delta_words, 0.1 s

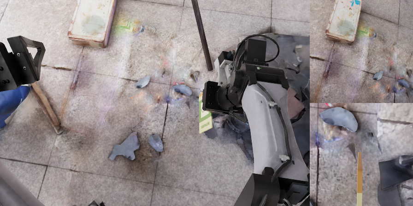R 143 698 264, -26 94 21, 96 27 -5, 3. L -229 417 246, 19 64 74, 95 -30 2, 84. Camera 809, 0 94 35, 100 0 0

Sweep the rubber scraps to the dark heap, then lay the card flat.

R left 46 down 2 away 28 tipleft 1 close 3 L right 0 tipaway 0 open 1
